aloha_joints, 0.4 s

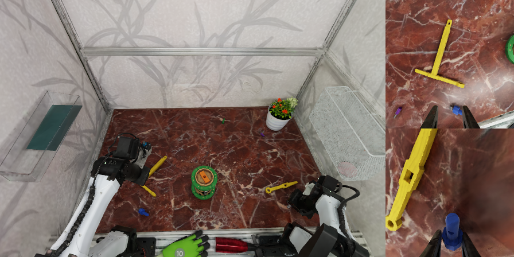R joints -38 58 24 -46 -14 8, 154 -370 21, 30 8 -95, -64 -72 -26, 23. L joints -11 60 58 -65 2 10, 227 252 176, 38 -12 -92, -36 -93 -3, 29. Camera -124 66 885, 63 -1 -78, -1 -100 1
[-0.190, 1.054, 1.016, -1.129, 0.035, 0.176, 0.31, -0.665, 1.005, 0.426, -0.796, -0.245, 0.135, 0.25]

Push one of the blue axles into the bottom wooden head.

[-0.565, 1.068, 0.928, -1.193, -0.344, -0.311, 0.31, -0.283, 0.800, 0.463, -0.988, -0.167, 0.400, 0.00]
